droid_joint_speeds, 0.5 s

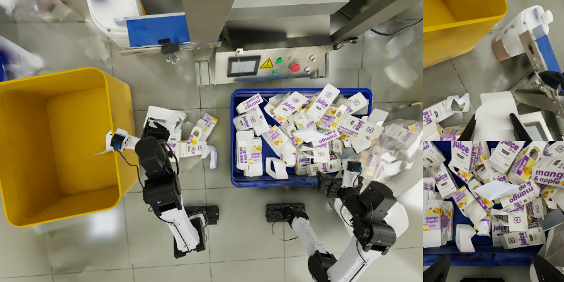R joints -13 77 97 -85 -6 -12, 271 -264 314, 45 1 -89, 1 -100 0, 95. L joints 16 110 136 -71 -7 -55, 452 372 368, 64 31 -71, 76 -38 52, 35. Camera 476 221 1063, -11 -6 -99, 0 -100 6

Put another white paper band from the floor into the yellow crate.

[0.00, 0.00, 0.00, 0.00, 0.00, 0.00, 0.00, 0.26, -0.03, 0.00, 0.07, -0.05, 0.53, 0.66]
